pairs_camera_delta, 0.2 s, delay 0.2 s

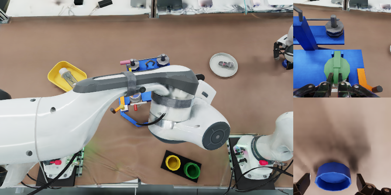R 949 -229 1034, 50 41 77, 26 -91 31, 84. L 119 -28 651, -9 -33 94, 99 -16 4, 9. Camera 934, -2 -33 -94

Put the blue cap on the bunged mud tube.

R: position x=+0 y=+0 z=+0 grip=+1 | L: position x=-4 y=-37 z=-19 rotation rx=-13.2 ry=+2.1 rz=-0.9 grip=-9
